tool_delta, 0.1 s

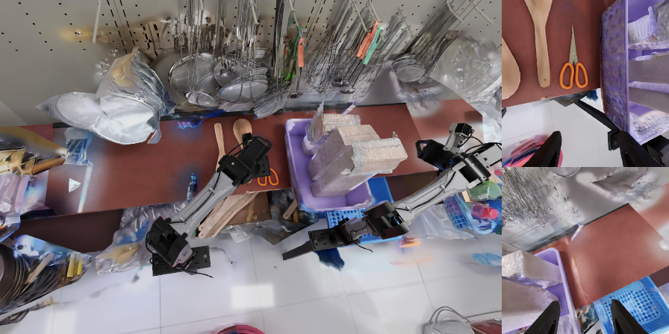R 692 751 431, 5 62 79, 95 22 -23, 52. L 147 885 379, 43 82 38, 88 -48 5, 57. Camera 1121, 12 91 39, 99 -13 0

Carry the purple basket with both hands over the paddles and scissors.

R475498522514492498501 L503519523498506495499
